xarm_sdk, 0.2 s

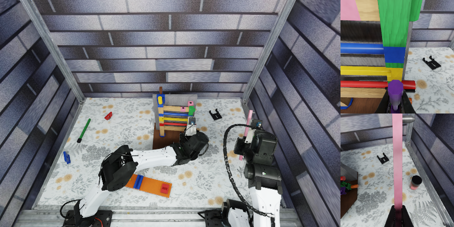R 249 -365 265, 82 -22 -53, -25 -97 0, 10. L 383 -154 161, 96 -7 -26, -7 -100 0, 15. Camera -122 -53 875, 64 0 -77, 0 -100 0
right.set_servo_cartesian([248.6, -365.3, 265.2, 179.5, -57.9, -14.3])
right.set_gripper_position(87)
left.set_servo_cartesian([382.8, -153.9, 160.8, 180.0, -74.9, -3.9])
left.set_gripper_position(140)

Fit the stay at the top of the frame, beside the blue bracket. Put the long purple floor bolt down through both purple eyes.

right.set_servo_cartesian([248.6, -365.3, 265.2, 179.6, -57.9, -14.4])
right.set_gripper_position(0)
left.set_servo_cartesian([383.3, -154.8, 142.3, 182.6, -74.2, -6.7])
left.set_gripper_position(0)
